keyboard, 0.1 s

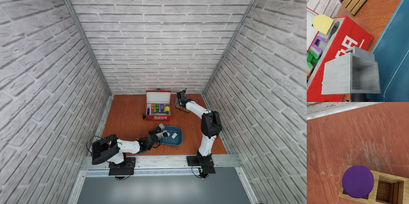R 280 769 633, 21 71 68, 96 0 -29, 52. L 50 791 340, 47 36 81, 45 70 -56, 14. Camera 906, 0 77 63, 100 0 0

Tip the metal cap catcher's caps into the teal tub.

L> a10 r5 w7 k2 q3 l5 x14
